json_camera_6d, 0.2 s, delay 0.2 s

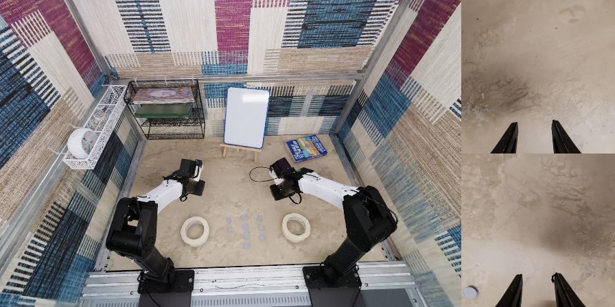R 213 182 935, -8 39 92, 94 -27 20, 30. L -153 155 961, 14 19 97, 96 20 -18, 37. Camera 908, -2 -63 -78
{"right": {"position": [0.213, 0.182, 0.935], "rotation": [-0.326, -0.882, 0.340, 0.941, -0.271, 0.200], "gripper": 0.030}, "left": {"position": [-0.153, 0.155, 0.961], "rotation": [0.227, -0.962, 0.153, 0.964, 0.198, -0.179], "gripper": 0.037}}

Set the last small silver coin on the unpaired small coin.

{"right": {"position": [0.207, 0.178, 0.929], "rotation": [-0.350, -0.891, 0.290, 0.928, -0.286, 0.241], "gripper": 0.030}, "left": {"position": [-0.153, 0.155, 0.961], "rotation": [0.227, -0.962, 0.153, 0.964, 0.198, -0.179], "gripper": 0.037}}
